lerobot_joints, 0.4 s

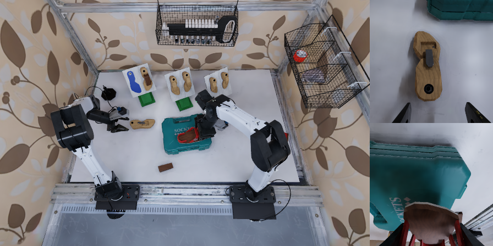R joints 33 102 77 -59 -17 110, 262 -72 110, -9 31 -95, -97 -25 1, 61. L joints 19 118 77 -64 43 106, 337 306 59, 5 -71 -70, -99 -13 6, 63. Camera -122 -27 947, 47 3 -88, 1 -100 -2
{"right_j1.pos": 33.4, "right_j2.pos": 102.1, "right_j3.pos": 77.2, "right_j4.pos": -59.1, "right_j5.pos": -17.4, "right_j6.pos": 110.2, "right_grip.pos": 64, "left_j1.pos": 19.4, "left_j2.pos": 118.3, "left_j3.pos": 76.8, "left_j4.pos": -63.7, "left_j5.pos": 43.3, "left_j6.pos": 106.4, "left_grip.pos": 66}

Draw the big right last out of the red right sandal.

{"right_j1.pos": 33.6, "right_j2.pos": 102.3, "right_j3.pos": 77.0, "right_j4.pos": -58.5, "right_j5.pos": -17.1, "right_j6.pos": 110.4, "right_grip.pos": 22, "left_j1.pos": 19.4, "left_j2.pos": 117.3, "left_j3.pos": 77.5, "left_j4.pos": -62.3, "left_j5.pos": 44.4, "left_j6.pos": 106.9, "left_grip.pos": 66}
